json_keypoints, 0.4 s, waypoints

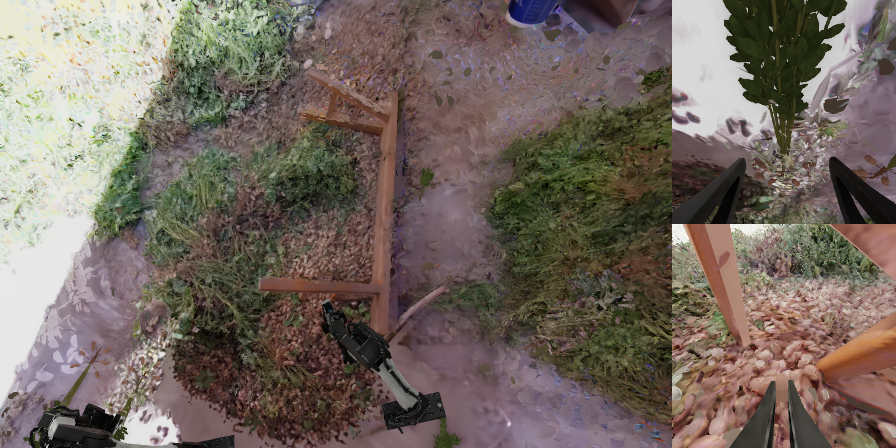R 420 -121 64, 86 29 -41, 32 -95 1, 12. L 175 706 59, 12 -8 -99, 46 89 -2, 85. Camera 70 -101 1520, 44 -8 -89, -18 -98 0
{"right": {"points": [316.0, -155.6, 114.0, 414.6, -105.8, 64.4, 424.9, -136.4, 64.6]}, "left": {"points": [160.6, 716.4, 177.6, 198.9, 753.0, 57.8, 151.1, 659.6, 60.0]}}

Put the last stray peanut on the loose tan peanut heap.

{"right": {"points": [316.0, -154.1, 114.9, 411.8, -96.3, 64.2, 427.7, -145.9, 64.7]}, "left": {"points": [160.6, 716.7, 171.5, 199.3, 752.6, 51.7, 150.6, 660.0, 54.0]}}
